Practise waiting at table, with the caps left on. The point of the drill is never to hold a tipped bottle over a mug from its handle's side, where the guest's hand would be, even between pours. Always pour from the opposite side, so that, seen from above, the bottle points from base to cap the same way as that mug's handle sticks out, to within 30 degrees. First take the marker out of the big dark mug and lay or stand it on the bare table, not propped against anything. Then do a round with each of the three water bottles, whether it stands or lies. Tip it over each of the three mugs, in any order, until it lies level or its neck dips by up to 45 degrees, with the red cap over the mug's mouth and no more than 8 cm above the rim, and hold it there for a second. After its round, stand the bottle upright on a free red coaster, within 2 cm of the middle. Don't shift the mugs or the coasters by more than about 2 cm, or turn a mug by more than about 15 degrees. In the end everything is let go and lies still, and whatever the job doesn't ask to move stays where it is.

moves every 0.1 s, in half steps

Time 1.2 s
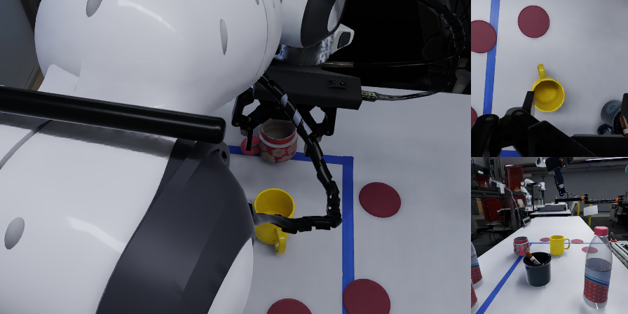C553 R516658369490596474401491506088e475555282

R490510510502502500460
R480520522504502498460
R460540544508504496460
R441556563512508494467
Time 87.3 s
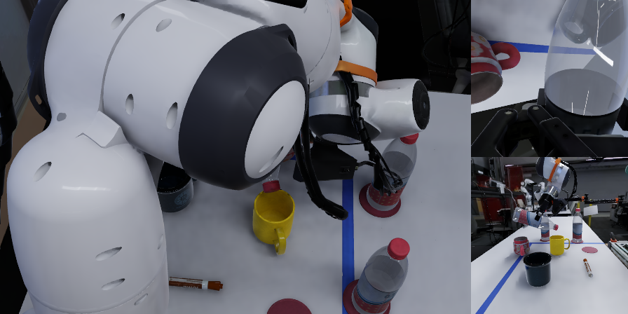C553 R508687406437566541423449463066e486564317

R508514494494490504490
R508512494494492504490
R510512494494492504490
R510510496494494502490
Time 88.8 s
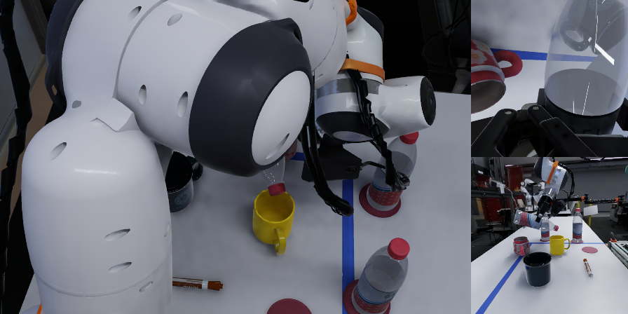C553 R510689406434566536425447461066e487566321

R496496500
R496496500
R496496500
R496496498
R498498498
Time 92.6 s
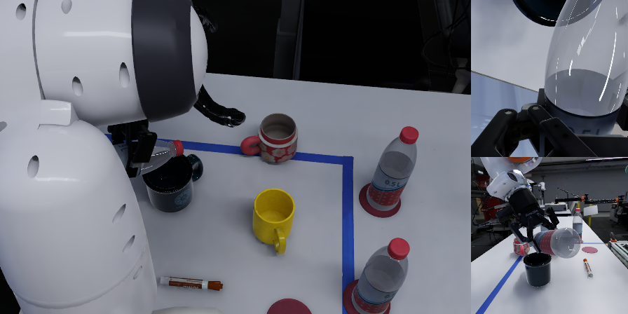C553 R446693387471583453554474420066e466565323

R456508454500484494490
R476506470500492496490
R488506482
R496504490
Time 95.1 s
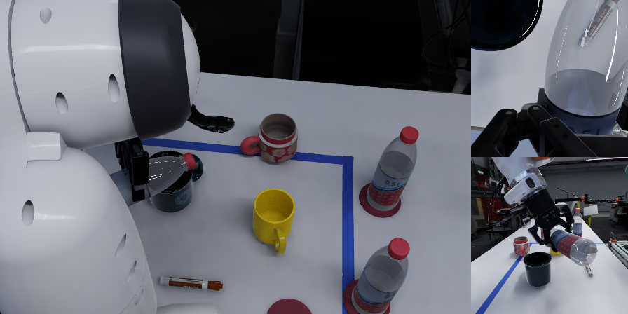C553 R455695374502589454539457419066e465561313

R609482409515522424490
R613484407517522424490
R613488409517520426490
R615488411517520426490
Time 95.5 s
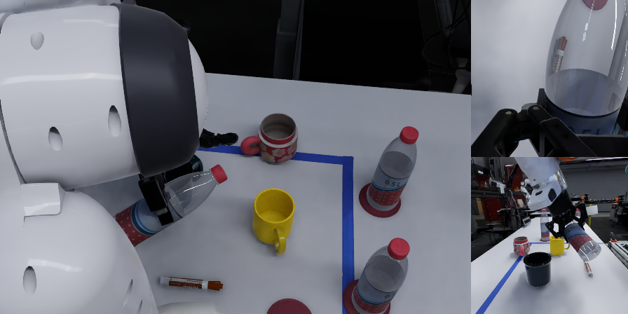C553 R472694362531585457510452413066e467557303

R619488411517520424490
R627486411515520422490
R633482413515520422490
R639482417515520422490
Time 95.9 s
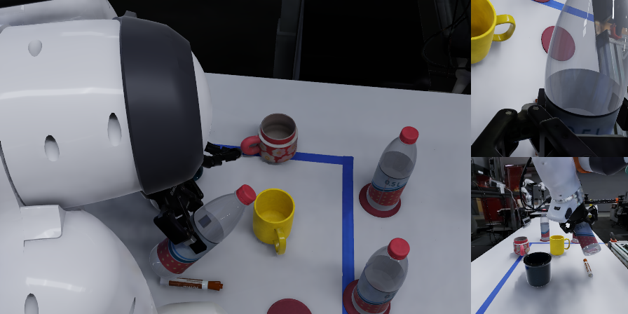C553 R490694350557571459483461410066e468557300

R643480419515520422490
R647482419515520420490
R649488417515520420490
R639500421513518424490
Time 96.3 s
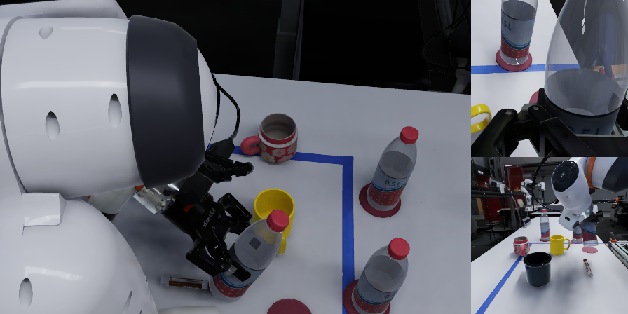C553 R511693338576549457461481410066e468558304

R631510425511516430490
R609528437507512442490
R592544447506508450490
R562546467500504466490
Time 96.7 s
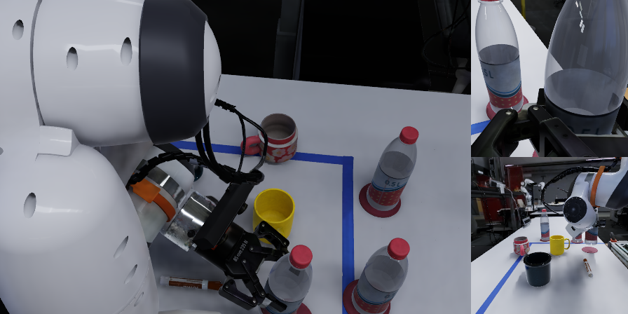C553 R525697327583531454452498412066e469562317

R540544488498502478490
R524540504498500488490
R520536510498498492490
R518528510498498494490
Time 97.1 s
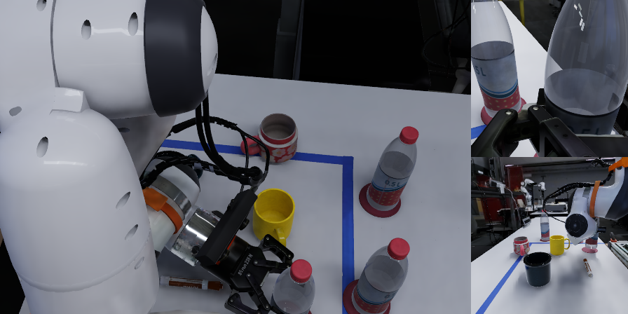C553 R527703326584527453451501413066e468568328

R518524506496498494490
R518520506496498496490
R518518506
R518514504
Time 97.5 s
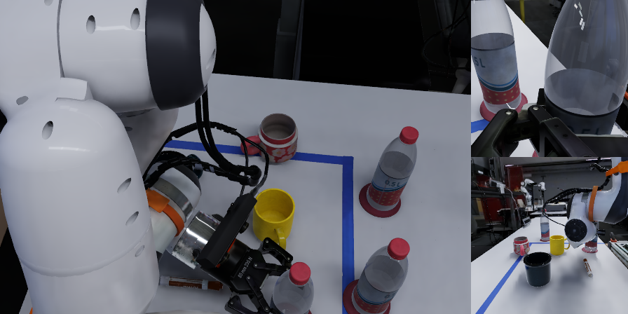C553 R527706326584526453451501413066e468571332

R518510504
R518508502
R518506502
R518504502
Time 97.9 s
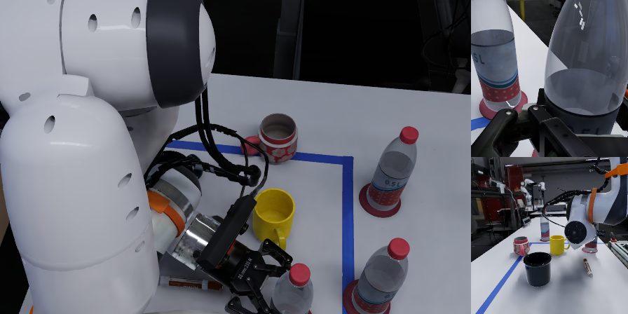C553 R527707326584526453451500413066e467572333

R518502502
R518502502
R518502502
R518502502
R516502504
R514504504
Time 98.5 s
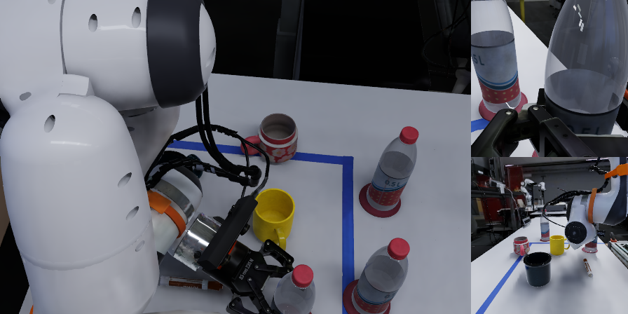C553 R527707326585526453451500413066e467572333

R514504504
R512504504
R512504506
R512504506
R512504506
R512504506
R512504506
R512504506
R512504506
R508504500500500496522
R506504494500500496522
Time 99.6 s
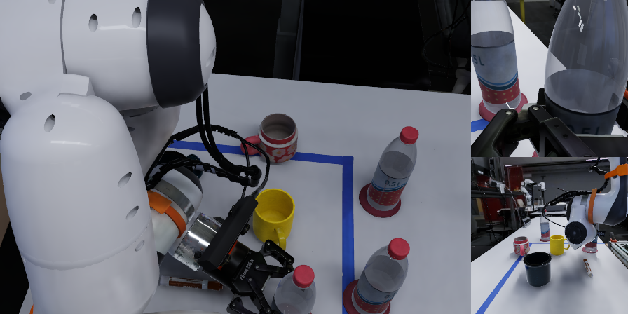C553 R528707326585525453452500413066e467572334

R488492504500500496522
R468480514500500498514
R434458537
R402438549
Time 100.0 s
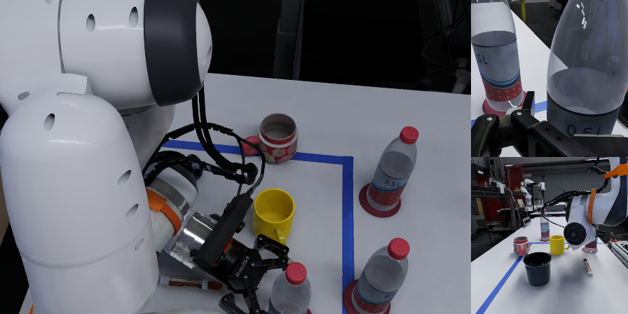C553 R524707328585525454452502413088e466572333

R388424555
R388418553
R410428539494500502500
R432440523494502504500
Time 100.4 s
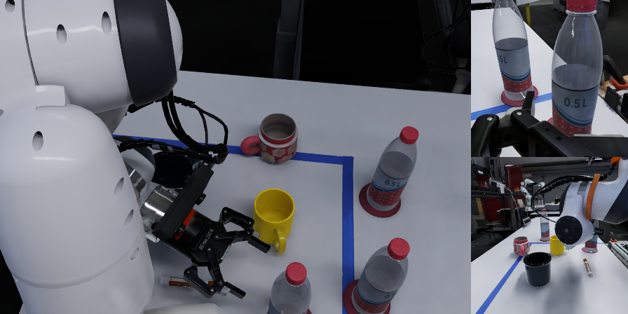C553 R510698337586524456453504412088e461569328

R458458506492504504500
R474470496492504504500
R484478490492504504500
R486480488492504502500
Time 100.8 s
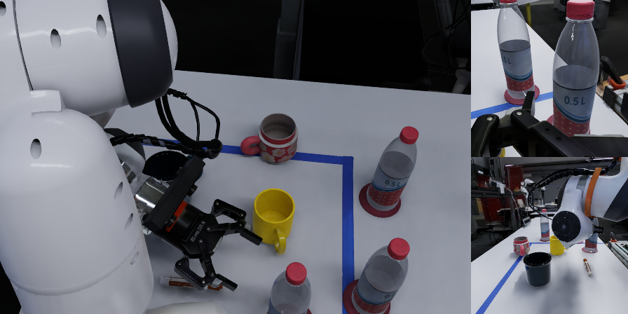C553 R508696339586524456453504412088e460568326

R486480488492504502500
R486482488492504502500
R486484492494502504500
R488488498
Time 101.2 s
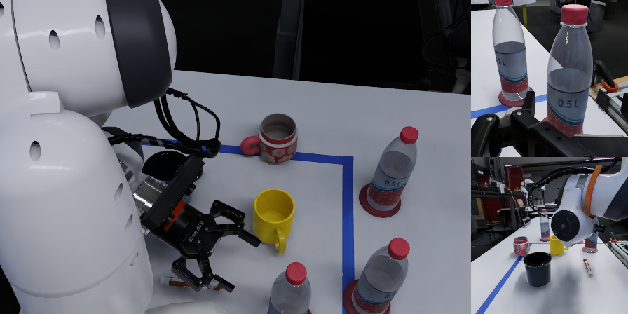C553 R507695338585524453452501412088e460567325

R494492500
R498496498
hold
R502502496
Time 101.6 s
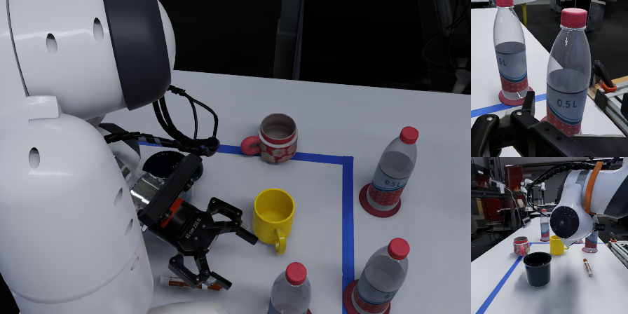C553 R506694338585524453452500412088e460566324

R502502496
R502502496
R502502496
hold
hold
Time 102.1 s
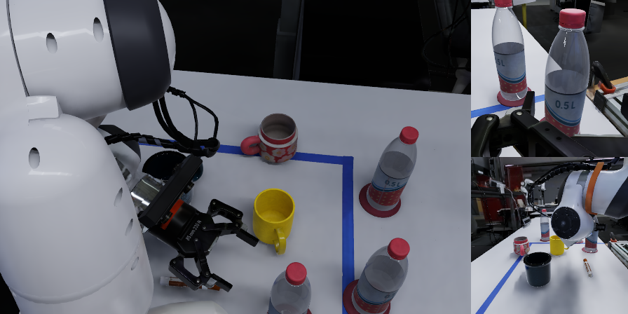C553 R506694337585524453452500412088e460566324

hold
hold
hold
hold
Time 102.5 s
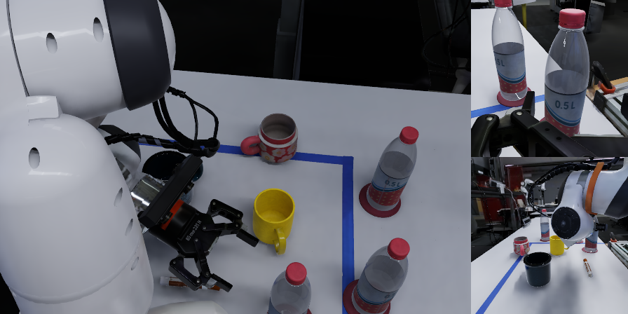C553 R506694337585524453452500412088e460566324

hold
hold
hold
hold
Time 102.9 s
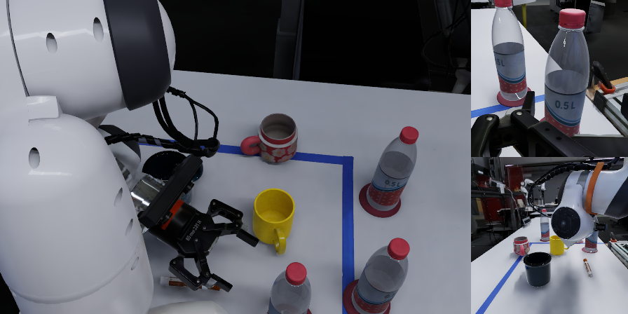C553 R506694337585524453452500412088e460566324

hold
hold
hold
hold
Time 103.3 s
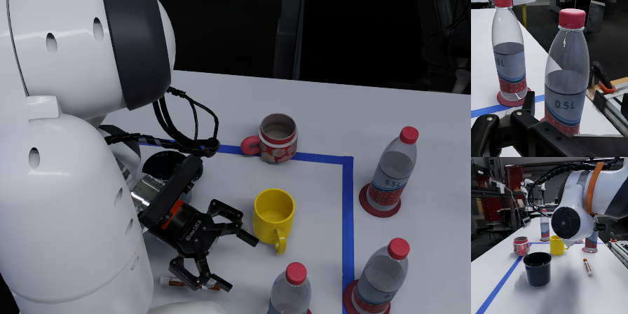C553 R506694337585524453452500412088e460566324

done
